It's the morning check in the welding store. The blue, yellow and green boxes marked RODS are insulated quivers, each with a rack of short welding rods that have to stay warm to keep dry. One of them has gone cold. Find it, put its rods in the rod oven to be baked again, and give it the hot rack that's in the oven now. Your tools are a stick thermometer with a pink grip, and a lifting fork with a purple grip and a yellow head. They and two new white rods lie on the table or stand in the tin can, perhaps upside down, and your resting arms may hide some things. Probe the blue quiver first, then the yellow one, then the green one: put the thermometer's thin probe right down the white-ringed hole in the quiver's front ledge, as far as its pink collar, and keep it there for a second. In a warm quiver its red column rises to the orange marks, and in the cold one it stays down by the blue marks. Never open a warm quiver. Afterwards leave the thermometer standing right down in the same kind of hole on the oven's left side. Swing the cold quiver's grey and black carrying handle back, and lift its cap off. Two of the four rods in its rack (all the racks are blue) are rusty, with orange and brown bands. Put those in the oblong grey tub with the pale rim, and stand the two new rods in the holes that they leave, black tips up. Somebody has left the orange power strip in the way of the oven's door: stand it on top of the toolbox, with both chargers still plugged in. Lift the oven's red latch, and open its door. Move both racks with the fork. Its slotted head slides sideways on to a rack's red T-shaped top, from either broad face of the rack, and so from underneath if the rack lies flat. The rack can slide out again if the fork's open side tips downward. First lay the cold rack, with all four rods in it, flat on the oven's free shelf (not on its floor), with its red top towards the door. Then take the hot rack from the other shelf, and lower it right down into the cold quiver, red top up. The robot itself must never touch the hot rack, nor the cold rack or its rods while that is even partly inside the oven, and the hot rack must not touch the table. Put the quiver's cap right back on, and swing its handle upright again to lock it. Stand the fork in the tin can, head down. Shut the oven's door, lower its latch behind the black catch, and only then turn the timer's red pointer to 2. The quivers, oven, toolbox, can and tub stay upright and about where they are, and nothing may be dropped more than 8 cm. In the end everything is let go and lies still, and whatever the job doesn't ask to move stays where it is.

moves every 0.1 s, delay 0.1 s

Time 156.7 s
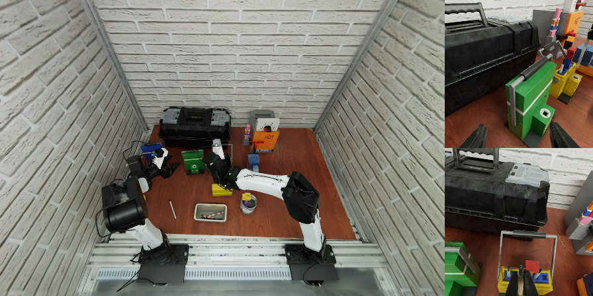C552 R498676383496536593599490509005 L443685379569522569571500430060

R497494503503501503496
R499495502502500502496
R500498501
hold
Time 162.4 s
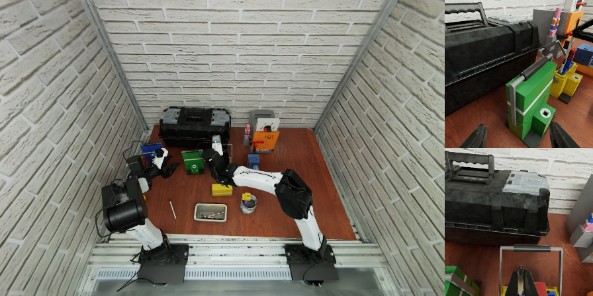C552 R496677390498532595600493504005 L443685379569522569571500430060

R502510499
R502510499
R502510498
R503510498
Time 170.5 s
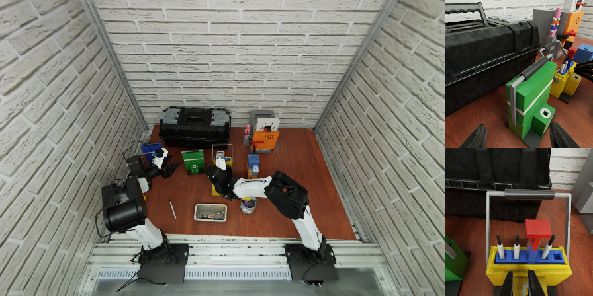C552 R500698383498536593600495504013 L443685379569522569571500430060

R497485497502500504500
R497486498501500503500
R498491499
R499497500
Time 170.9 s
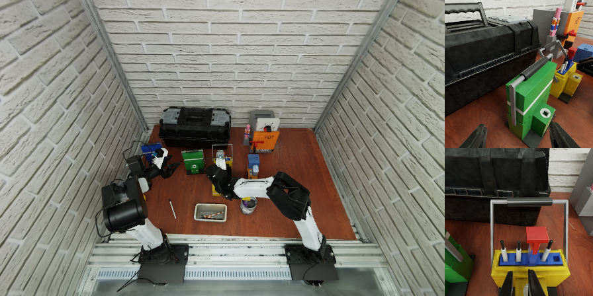C552 R500695382497534594600498504013 L443685379569522569571500430060

hold
hold
hold
R498499501
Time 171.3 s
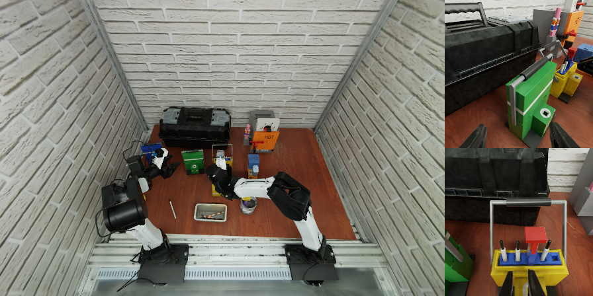C552 R500695382497535594600498504013 L443685379569522569571500430060

R498499501
R498499501
hold
hold
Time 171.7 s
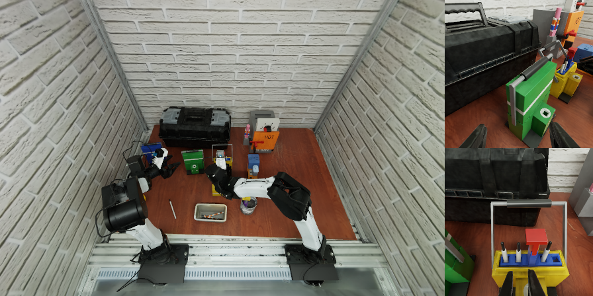C552 R500694382497535594600498504013 L443685379569522569571500430060

hold
hold
L497506488493496501495
L495513476487492502495
L493517467481488503493
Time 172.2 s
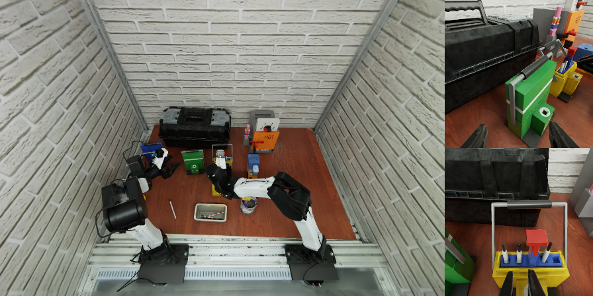C552 R499694382497534594600499504013 L443686378568524569572498430057

L491517465479486505495
L489518467477485505494
L490522468475485504500
L491524468473485503495
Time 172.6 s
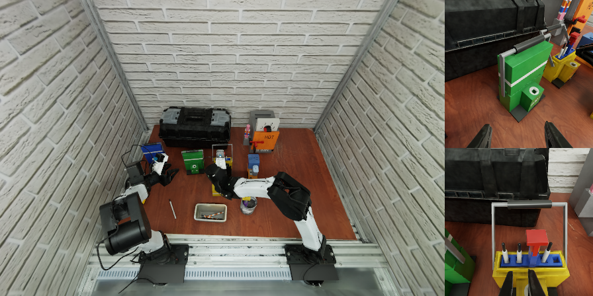C552 R499694382497534594600499504013 L442689369558539571580490440049

L491524469473484503500
L492522470473484503495
L493520471473484503500
L493518473473484503500
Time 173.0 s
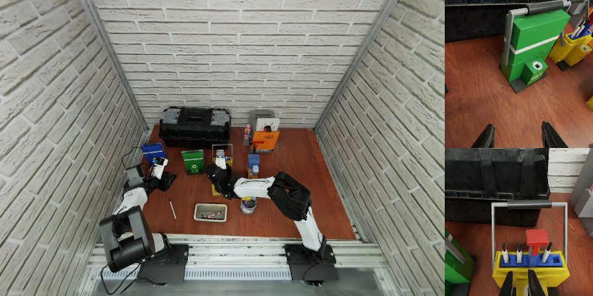C552 R499694382497534594600499504013 L440694361547557568588481455044

L493515475473483503500
L492510478474483504495
L491506481476483504495
L490504481476482505495
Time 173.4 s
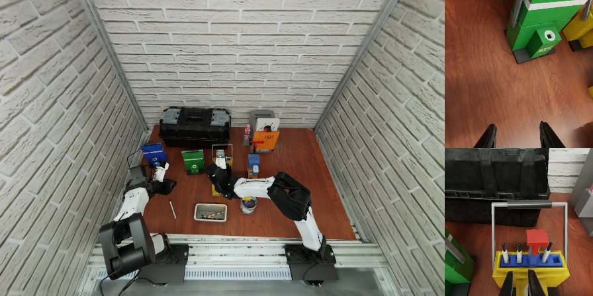C552 R499694382497534594600499504013 L439699354537574556593474473040

L490505481476482505500
L491505481476482505500
L491505481475482505500
L491507481474482504500
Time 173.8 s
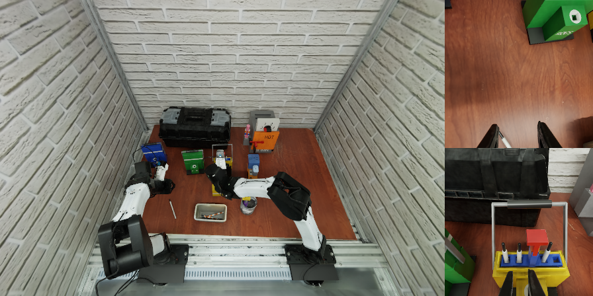C552 R499694382497534594600499504013 L438701350526586543596475492036

L491507480474482504500
L492506480474482505495
L493505480474482505495
L493503481474482505500
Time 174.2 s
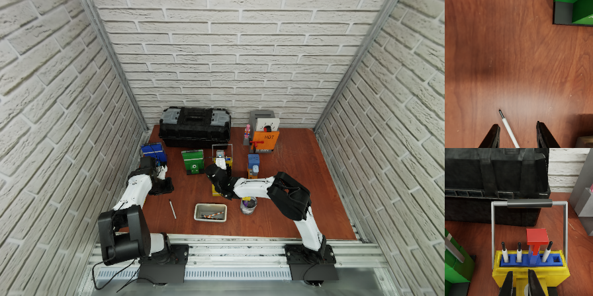C552 R499694382497535594600498504013 L437703347518595524597478511033

L493502480474482505500
L493502479474482506500
L494502478474483506500
L495504480479486505500
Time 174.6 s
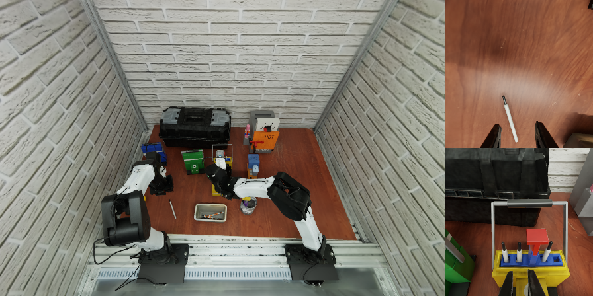C552 R499694382497535594600498504013 L437705344513599505595486529032

L496506482484489504500
L496506484488492504500
L497505486490494503500
L497506488491495503500
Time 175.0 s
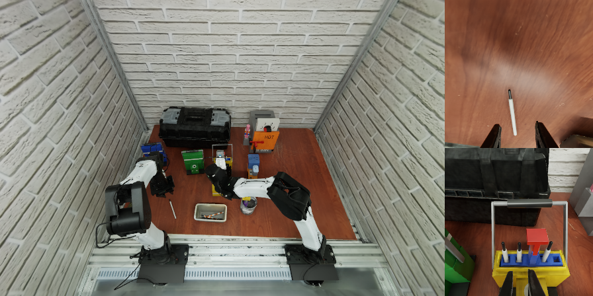C552 R499694382497535594600498504013 L436707342511599493592492539032

L497506488491496503500
L498507488491496503500
L498504488493497503500
L497502489494497502500
